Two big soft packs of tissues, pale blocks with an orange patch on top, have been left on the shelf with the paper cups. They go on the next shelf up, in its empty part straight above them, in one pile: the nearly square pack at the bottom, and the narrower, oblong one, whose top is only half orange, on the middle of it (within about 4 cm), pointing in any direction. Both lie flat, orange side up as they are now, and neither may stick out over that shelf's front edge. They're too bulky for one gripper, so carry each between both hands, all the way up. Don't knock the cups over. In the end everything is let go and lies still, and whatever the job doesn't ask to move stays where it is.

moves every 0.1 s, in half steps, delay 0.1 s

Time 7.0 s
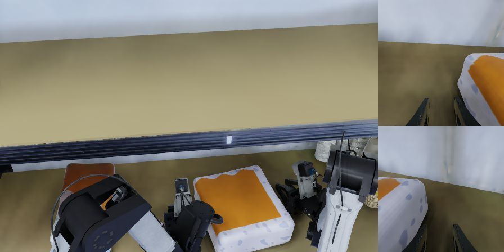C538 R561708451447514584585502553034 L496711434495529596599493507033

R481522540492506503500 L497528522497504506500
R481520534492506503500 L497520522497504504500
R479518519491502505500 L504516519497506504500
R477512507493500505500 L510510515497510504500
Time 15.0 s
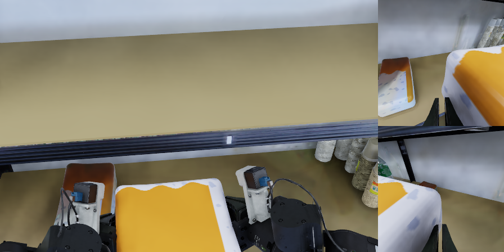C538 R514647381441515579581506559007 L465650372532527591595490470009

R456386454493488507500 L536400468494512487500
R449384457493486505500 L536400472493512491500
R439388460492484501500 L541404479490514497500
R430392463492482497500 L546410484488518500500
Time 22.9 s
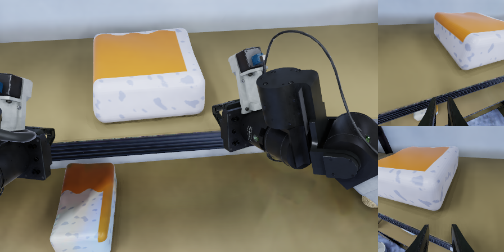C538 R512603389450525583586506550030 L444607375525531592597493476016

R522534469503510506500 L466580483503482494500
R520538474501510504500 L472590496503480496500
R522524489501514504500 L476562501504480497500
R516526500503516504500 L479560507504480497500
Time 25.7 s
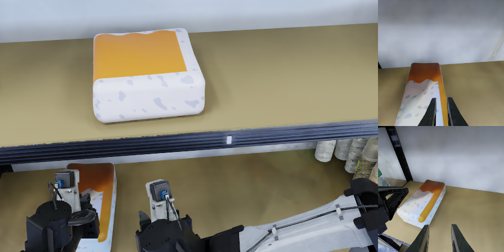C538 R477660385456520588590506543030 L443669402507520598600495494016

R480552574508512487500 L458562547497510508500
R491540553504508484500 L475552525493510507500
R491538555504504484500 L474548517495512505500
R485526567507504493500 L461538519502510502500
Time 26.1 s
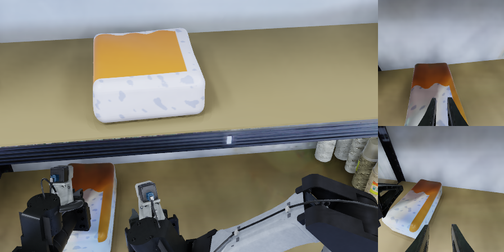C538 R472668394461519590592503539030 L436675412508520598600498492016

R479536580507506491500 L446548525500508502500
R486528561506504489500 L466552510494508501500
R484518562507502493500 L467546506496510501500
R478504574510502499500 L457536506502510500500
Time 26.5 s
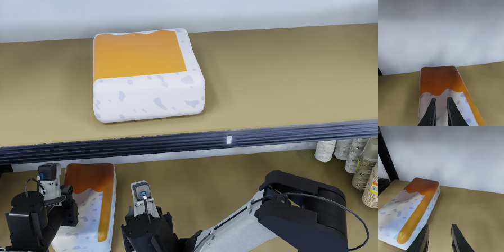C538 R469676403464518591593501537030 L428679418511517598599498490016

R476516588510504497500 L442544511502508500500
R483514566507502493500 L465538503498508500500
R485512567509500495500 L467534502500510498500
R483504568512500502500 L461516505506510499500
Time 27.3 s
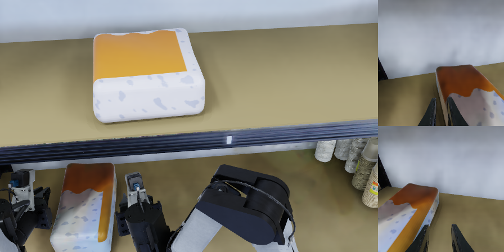C538 R462685421464511593593501536030 L412686423517511598599498484016

R498492544508502499500 L480506497502504498500
R500496544506502499500 L476504499
R503496541506502499500 L480506497
R501492538506502499500 L484506496502500498500
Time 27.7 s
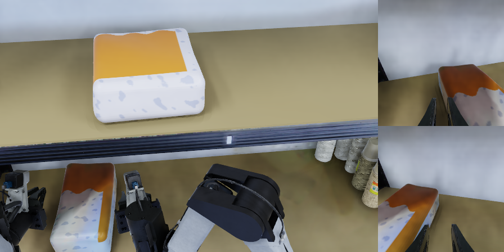C538 R461687424464509593593500536030 L409687424519509598598497481016

R501494538506504499500 L484504496
R503494539506504499500 L480508495502498498500
R505494537506504499500 L480506495
R508490531506504499500 L486506496
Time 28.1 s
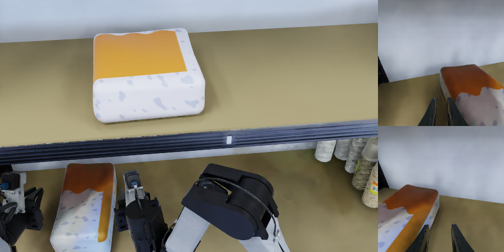C538 R460689427463508593593500537030 L407688425521507598598498480016

R507486527506504499500 L493502495
R507484525506504499500 L493498493
R507486525504504499500 L493500493
R509486525504504499500 L493500493
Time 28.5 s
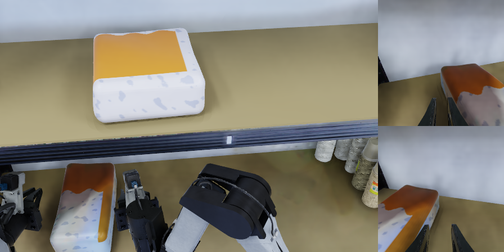C538 R460689427463507593593500537030 L407689425521507597598498479016

R509486525504504501500 L491500493
R508490519 L493500493
R503494508 L495502493
L497502494
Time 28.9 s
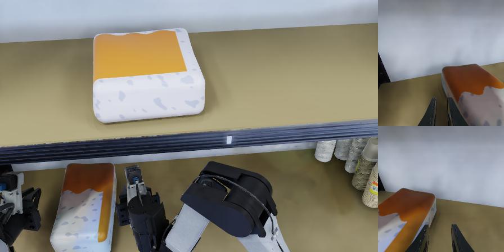C538 R461687430465506593593499536030 L406688425521507598598498479016

L499502494
hold
hold
L498496500
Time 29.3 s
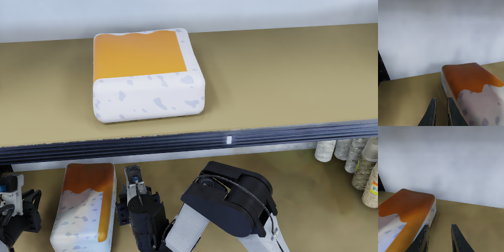C538 R461687430464506593593499536030 L406689424520508598598497480016

L498494500
L500494500
L500494500
hold
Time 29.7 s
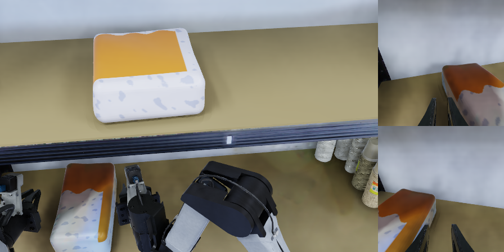C538 R461687430464506593593499536030 L406689424520507598598497480016

hold
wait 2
R496512512 L501520494498502500500
R493524523 L504538488494502501500
R489544541498502498500 L503568494488504500500
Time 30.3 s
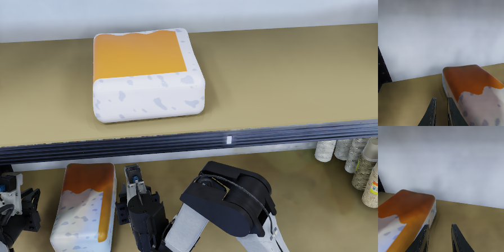C538 R461688431465505593594500535030 L406688424519506598598498481016

R487554551 L506592501482508502500
R489540539 L506578503486508502500
R489540539500500500500 L505560527493512505500
R484540542 L501552553499514506500
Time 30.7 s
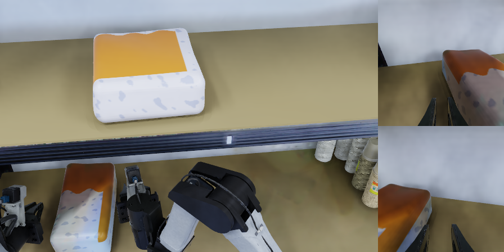C538 R459696439467506594594499533030 L406699423520514597598494481016

R487536535 L501546551499512506500
R492538531498500498500 L505540555501512504500
R490528529 L509536568504514503500
R489522523 L514534562504514503500
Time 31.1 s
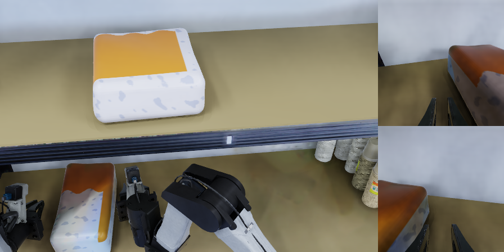C538 R458702446467506594595500533030 L403705431522513597598496479016

R493528523 L522532563504512501500
R493530523 L528530566504512499500
R493526521 L526528562504510499500
R495526520500500498500 L523526553503506496500
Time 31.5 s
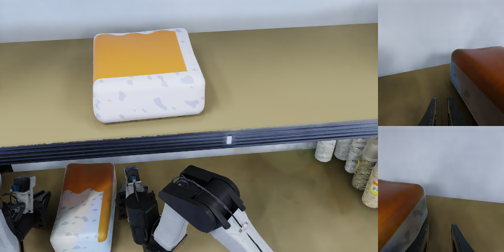C538 R457706450468506594595500532030 L404708442527509596596498474016

R494520515 L520526547503504496500
R494518513 L519526543
R489512507 L523524527499504496500
R484506502500496498500 L528522516498506498500
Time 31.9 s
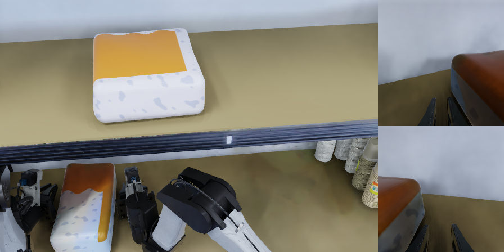C538 R456709453468505595595500532030 L406709449528506596596498472016

R480504499498494498500 L531522510498508498500
R476506497499492496500 L531524510496508497500
R482508496499492496500 L523522509498508498500
R481510491499492496500 L523520507498508500500
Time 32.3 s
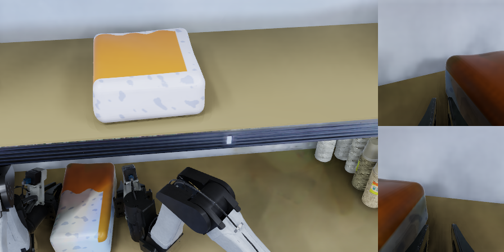C538 R454709454466504594594501534030 L409709450530506595595498470016

R479510489499492496500 L527522508496508499500
R475510489499490496500 L531520506496510499500
R477508491498492498500 L529520506496510499500
R479508491498492498500 L526520505498508500500
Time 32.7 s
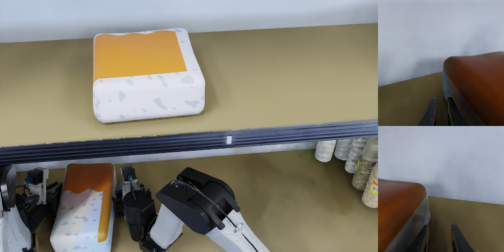C538 R453709454465504594594501535030 L410709450531506595595498469016

R481508491498494498500 L524520505498508500500
R483508490498494498500 L524522505496508499500
R483508490498494498500 L524520505496508499500
R483508490498494498500 L522520505498508500500
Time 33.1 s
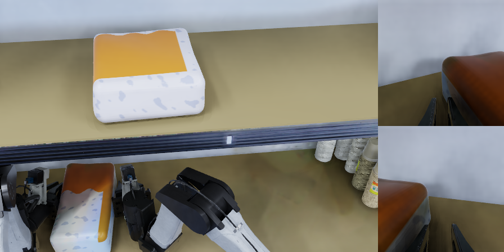C538 R452709455465504594594501535030 L411709450531506595595498469016

R483508490499494496500 L522520505498508500500
R485506490498494498500 L522518501496508499500
R485506490498494498500 L520512499498508500500
R487504490498494498500 L521508497498506500500
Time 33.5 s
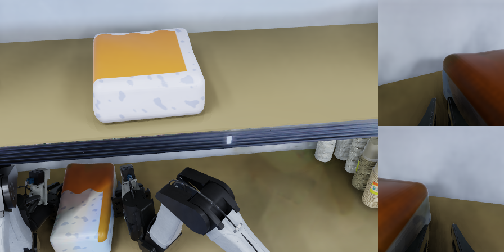C538 R452709455465505594594501535030 L411710451532506595595497468016

R487504490498494498500 L519508496498506500500
R489504490 L517506496498506500500
R489502490 L517506496
R489502490 L517506496
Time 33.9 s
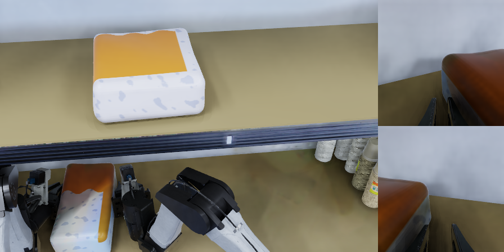C538 R452710455465505593594500535030 L411711451532506594595497468016

R468484482502488502500 L541508493496514497500
R447466471505480507500 L566512491496524497500
R432456463507476509500 L578510488496528497500
R419448455506470513500 L591508486496534497500
R427428458508472515500 L585492485498532498500
R435408461510476517500 L577474484501530496500
R433396457510474517500 L577462480501532496500
R432386451510472515500 L578448476501534496500
R431384442510472517500 L577446468502534498495
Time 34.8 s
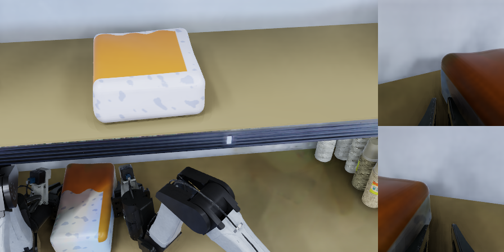C538 R452709455464507593593499536030 L411711451532508594595496468016

R431386444512472520500 L574446471506534499495
R429388440511474522500 L570450471508532499500
R426390436511474522500 L566452470508532499500
R426392438511474522500 L566452472508532499500
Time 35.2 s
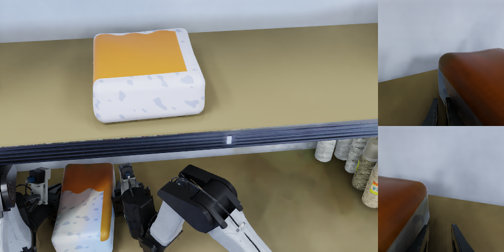C538 R452708454464508593593498537030 L412710449533510594594495467011

R429390444513474524500 L567450481510532499500
R429390442513476524500 L567448479510532499500
R429388438511476524500 L566448474510532499500
R429388438511476524500 L566448474510532499500
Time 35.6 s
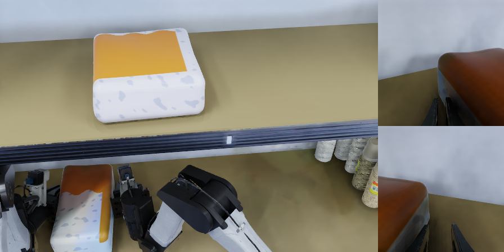C538 R451708452463508593593498537030 L411710447533510594594495467011

R430388436513476524500 L564446474512532500500
R429390438513476524500 L564446474512530500500
R431390440511476524500 L566448476510530499500
R433390445513476524500 L567448481510530499500
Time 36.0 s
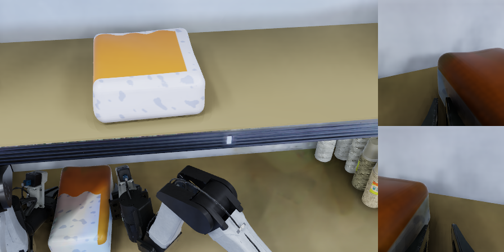C538 R451707451462508592593498538030 L411709445533510594594494467011

R432390447513478524500 L567448485512532500500
R432394447511478524500 L567452485510532499500
R432396447511476524500 L569454485510532499500
R432396447511476524500 L569454485510532499500
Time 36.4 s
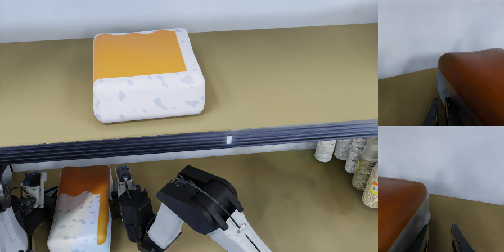C538 R451707450463508592593498538030 L411708445533510594594495467011

R434396449511476524500 L569454485510530499500
R434396449511476524500 L569454485510530499500
R431386439513480526500 L555446469512532500500
R431386439511478526500 L553446469512532500500
R433386443511480526500 L556448471512532500500
R437380441510482528500 L549442464514534502500
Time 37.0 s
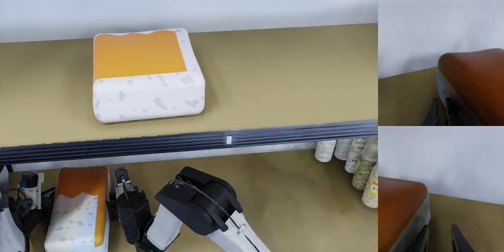C538 R449706448462508592592498538030 L410707444534509594594495467011

R438370419510482530496 L550434440512534502500
R440372421510482530500 L554436445512534502500
R448380439510484530500 L562444462512534502500
R451380429508482529500 L567444452510534501500
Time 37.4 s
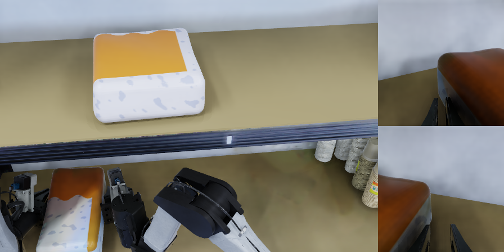C538 R447702443461507592592498539027 L408704439535508594594495466011

R450374407508480527500 L566442428506534501500
R449374413508480529500 L565442436508534501500
R455370409508478529500 L575436433510534501500
R464372403508476529500 L585438424506532499500
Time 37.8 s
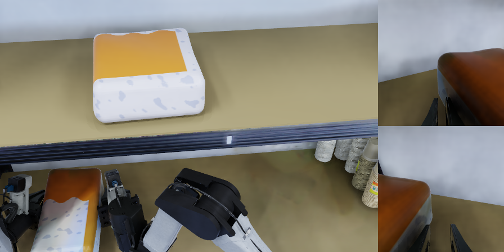C538 R447698437461506592592498539027 L408699433535507593594496465011

R463378412508476529500 L581446436506532499500
R461374410508474529500 L583442434508534499500
R470376403507472527500 L594444428504534499500
R465384411506472529500 L591452437504532499500
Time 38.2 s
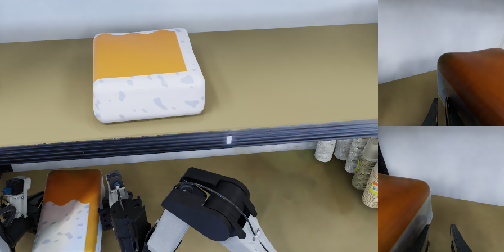C538 R449692430460506591591498541027 L411693425535507594594497466011

R471380411506472529500 L597444438506532499500
R476386410506472529500 L603452437504534499500
R489380402506472529495 L611442426506532497500
R499378401504472529495 L613434424508532497500
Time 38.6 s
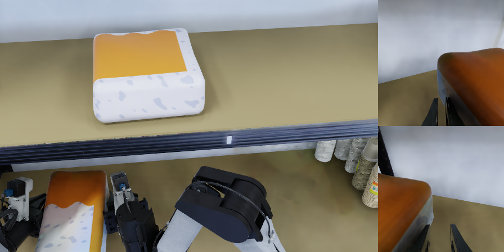C538 R454686423459506591591499541026 L415687418534506594594498466011

R487390414505472527500 L601450437506532497500
R489396416504472529500 L599448438506530497500
R497402417505474527500 L601454437503530494500
R508402412503474527500 L608446432507528495500
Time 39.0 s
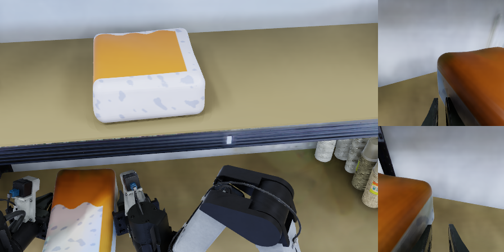C538 R462679416459505591591498541023 L423680411535506594594499465011

R511402415502474529500 L606438433511528493500
R513408415502474529500 L602442433509528493500
R513414417502474529500 L599444434509526493500
R512418421502474529495 L593434438513524492500
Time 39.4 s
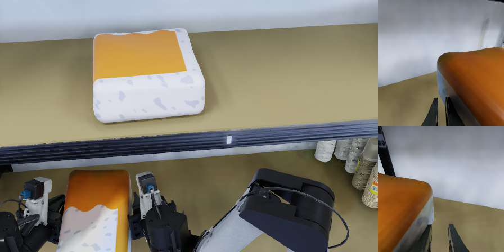C538 R471672408459505591591498541023 L433673404536506593593499464011

R512424425500474528495 L585422441515522490500
R501432434501474526500 L571426449515522490500
R507432430500476528500 L572422445516520488500
R518434428499478526500 L575414435514520488500
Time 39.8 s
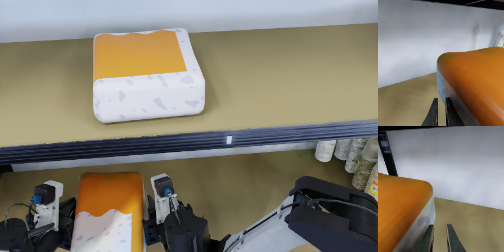C538 R479666401458504591591499542019 L441668397536504593593500464011

R506442436499478526500 L562424446514518488500
R506440438498480528500 L556420443514516486500
R513448435495482524500 L557430437508516485500
R516440425495480524495 L558430431504518484495
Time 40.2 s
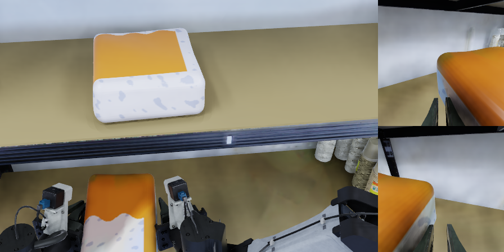C538 R486662394457504590590498543019 L448663389537504593593500463011

R511426429494482529495 L551424432506516483495
R509424435494482531500 L547430438502514482500
R506420438492484531500 L540442445500510486500
R507412444492486531500 L537442450498508488500
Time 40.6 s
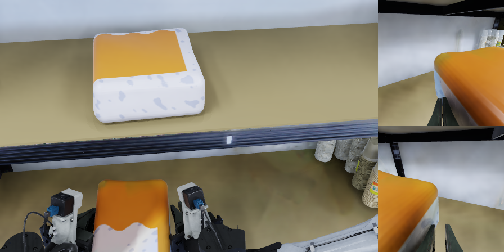C538 R492655383454504589589498546014 L456656379541505591591500459003

R507408446492490531500 L539444453495506491500
R509404449490490531500 L541434453495506491500
R509402449488490527500 L541430451493504491500
R502392452489486525495 L547416452493506491500
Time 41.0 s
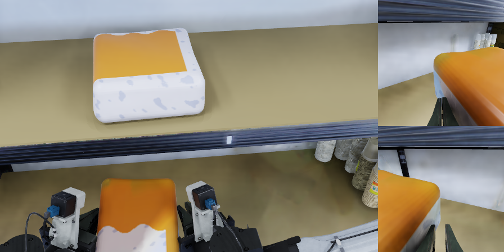C538 R495645375452503587588498548014 L460646371541505591591500459003

R498386453489486523495 L551404452493508493500
R485386462490486515500 L556396461495510495500
R474392466491486509500 L561396468495510495500
R464398479493486505500 L561400482494510499500
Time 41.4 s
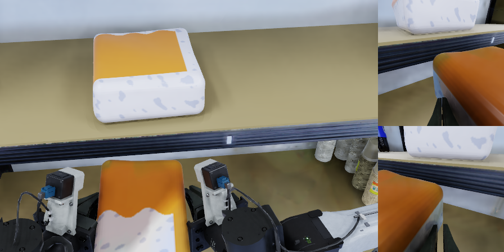C538 R498626369448503585585498552009 L464628365541505591591500459003

R455404486494484501500 L564404490494510503500
R446408495495484495500 L577410500495514507500
R437412500497482494500 L586416509495516509500
R428420513497480494500 L590422524494518511506
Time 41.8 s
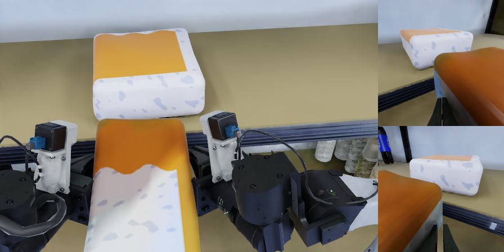C538 R500605370447503585585500553009 L465606365538505592592499462003

R421428520497478490500 L594428535494520515506
R419432536495480489506 L592434552494520515506
R417434548495480489506 L590438564492522513500
R415448565495480491507 L584452582492522511506
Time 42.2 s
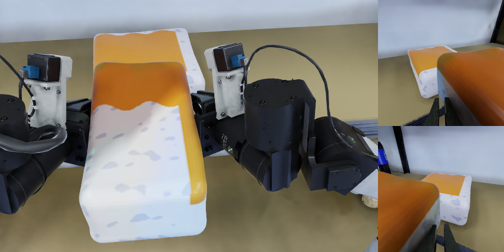C538 R501585379449504586586500551013 L464586373533505594594498467009

R411460579493478493500 L582462598491524509505
R409486579493476493506 L582490600490526511507
R407506575493474493505 L582508596491528509505
R404520572491472493500 L582522594489530509500
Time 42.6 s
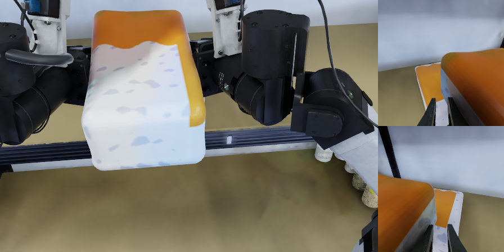C538 R501572394453503588588500547021 L463574387528504596596498472018

R403526576491474495500 L582530598489532509505
R402532582490474497500 L579534601489532507505
R402536582488472496500 L581538602489532505500
R404534584490472499506 L579536601490532503500
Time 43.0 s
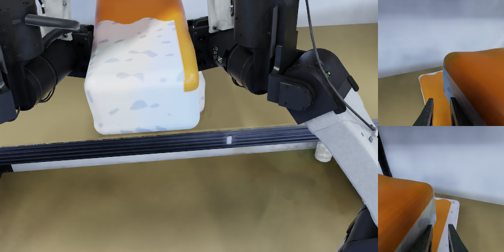C538 R501570407455504589589499545022 L461571401526505597597499474023

R404536582490470501506 L577538601492534503500
R405538574492470501500 L578538595492534501500
R404538572492468503500 L579540593492536501506
R404534570494466503500 L579536593494536499506
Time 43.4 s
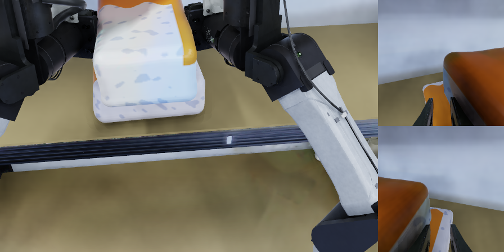C538 R500570423459504591591499541027 L459572415522506597597499478024

R404530558493464505500 L582534581494538497500
R404530556495464505505 L584534580494540497500
R400526553495462505505 L585530578496540497500
R395526545495460505500 L592528569499542496500
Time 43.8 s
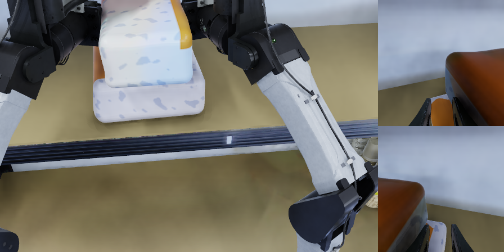C538 R500574439463506593593498537030 L457575431519507598598500481028

R398534527495460505500 L593542559494540497500
R398538509493460507500 L593546541494540497500
R400536497493460507500 L593542530494540497500
R399534487493458507500 L592542520492540497500
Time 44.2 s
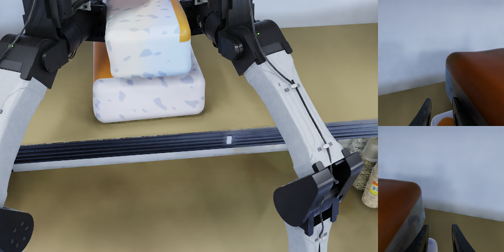C538 R500578451466507594594498534031 L456579443518508598598500482028

R401530469495458507500 L593536500494540497500
R406522451497458508500 L593526482499540496500
R408512435499456508500 L595516468499542496500
R409494423501454510500 L595500456503542494500
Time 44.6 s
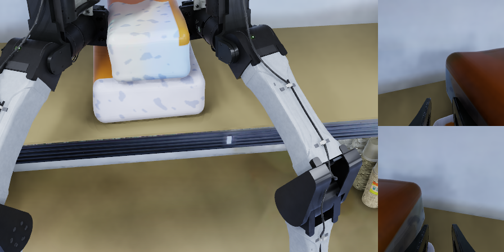C538 R499582454466508594594498534031 L455584446518510598598500482028

R408494429499456510500 L592502460501542494500
R409504440499458508500 L591510470501540496500
R410512448497460508500 L592518478498540498500
R410516452497462506500 L591522482496538497500
